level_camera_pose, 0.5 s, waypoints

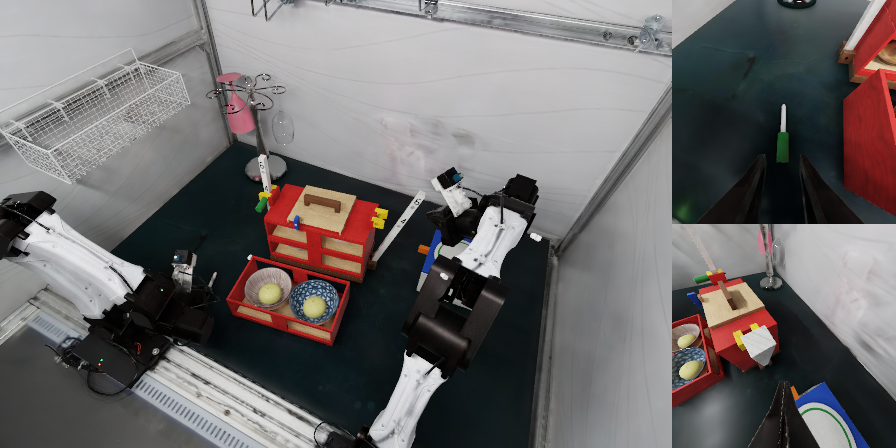R 215 590 571, -55 50 67, 77 -2 64, 0. L -333 762 483, 8 66 75, 100 -2 -9, 36. Camera 817, 0 73 68, 100 0 0
R554647393445550567577498564000 L417690371508566575600498491036

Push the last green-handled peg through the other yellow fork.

R553646393440543567574498567000 L416690371508565575600499490036
